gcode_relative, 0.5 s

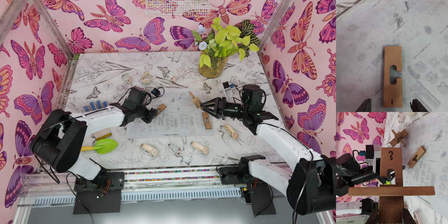R 248 -139 174, 36 88 -32, 13 -39 -91, 27. L 304 80 55, 45 -43 -78, -70 -72 0, 45. Camera -130 30 825, 48 -3 -88, -4 -100 1

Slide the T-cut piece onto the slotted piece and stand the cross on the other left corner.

T1 G91 G1 X0.4 Y-0.1 Z-0.4 A0.2 B0.0 C0.0 S15.3
T2 G91 G1 X0.0 Y0.0 Z0.0 A0.0 B0.0 C0.0 S45.7
